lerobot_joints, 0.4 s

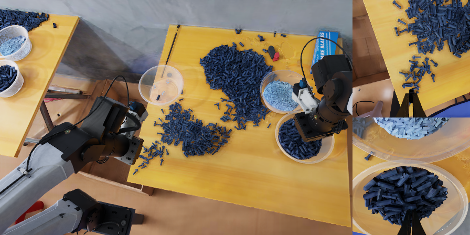R joints 12 105 75 -62 0 -13, 315 -230 61, -2 0 -100, 42 -91 -1, 4. L joints -19 60 37 -47 7 -6, 198 209 74, 27 -23 -94, -27 -95 15, 6. Camera 49 -3 720, 36 18 -92, 20 -97 -11
{"right_j1.pos": 12.2, "right_j2.pos": 104.6, "right_j3.pos": 74.9, "right_j4.pos": -61.8, "right_j5.pos": 0.0, "right_j6.pos": -12.7, "right_grip.pos": 4, "left_j1.pos": -19.4, "left_j2.pos": 60.3, "left_j3.pos": 36.6, "left_j4.pos": -47.0, "left_j5.pos": 7.0, "left_j6.pos": -6.1, "left_grip.pos": 7}

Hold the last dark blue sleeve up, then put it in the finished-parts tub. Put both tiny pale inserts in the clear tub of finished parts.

{"right_j1.pos": 15.5, "right_j2.pos": 100.4, "right_j3.pos": 81.8, "right_j4.pos": -69.3, "right_j5.pos": 0.0, "right_j6.pos": -4.1, "right_grip.pos": 20, "left_j1.pos": -19.4, "left_j2.pos": 60.2, "left_j3.pos": 36.6, "left_j4.pos": -47.0, "left_j5.pos": 7.1, "left_j6.pos": -6.1, "left_grip.pos": 3}
